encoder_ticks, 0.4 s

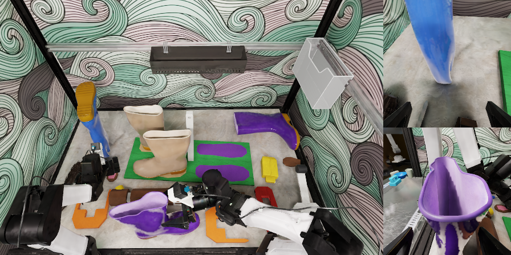R joints 51 71 30 26 -49 -10, 111 38 208, -19 97 -17, 98 19 -1, 84. L joints 0 88 25 32 -11 -3, 379 341 64, 83 20 -52, 21 -98 -5, 94. Camera -127 -56 888, 64 1 -77, 0 -100 -1
2629,2857,2392,2342,1490,1930,84,2051,3054,2331,2408,1927,2019,94

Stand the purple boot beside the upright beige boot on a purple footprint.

2669,2915,2425,2399,1546,1948,84,2051,3054,2331,2408,1927,2019,94
